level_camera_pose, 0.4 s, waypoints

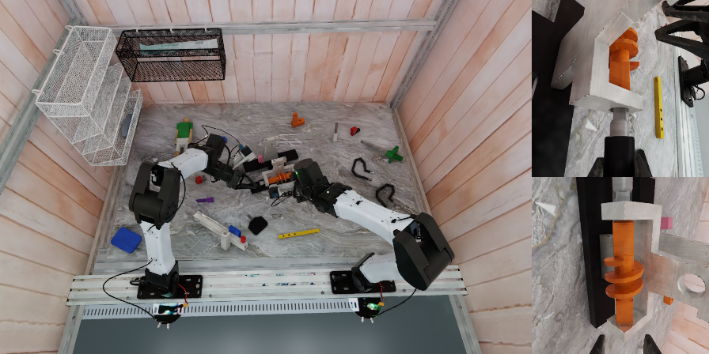R 86 848 468, -30 70 65, -19 -71 67, 27. L -55 883 465, 86 46 -20, 21 -69 -69, 20. Camera 966, -1 87 49, 100 1 0
R521712367470570565481429567027 L486721366586546480521431431020

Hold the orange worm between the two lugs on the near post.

R521712367471570565481429568027 L489721367586547480521431430000
